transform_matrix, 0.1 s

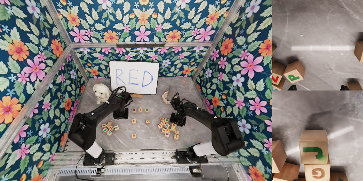R 218 -237 55, -2 0 -100, -41 -91 1, 41. L 248 163 104, -2 1 -100, -1 -100 -1, 49. Camera -100 61 875, 62 -1 -79, -2 -100 0
right matrix: 0.911 -0.413 -0.017 0.218 -0.413 -0.911 -0.002 -0.237 -0.014 0.009 -1.000 0.055; gripper: 0.041
left matrix: 1.000 -0.009 -0.017 0.248 -0.008 -1.000 0.007 0.163 -0.017 -0.007 -1.000 0.104; gripper: 0.049

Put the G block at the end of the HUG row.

right matrix: 0.911 -0.412 -0.008 0.221 -0.412 -0.911 0.003 -0.237 -0.008 0.000 -1.000 0.047; gripper: 0.040
left matrix: 1.000 -0.010 -0.017 0.248 -0.010 -1.000 0.007 0.163 -0.017 -0.007 -1.000 0.103; gripper: 0.050
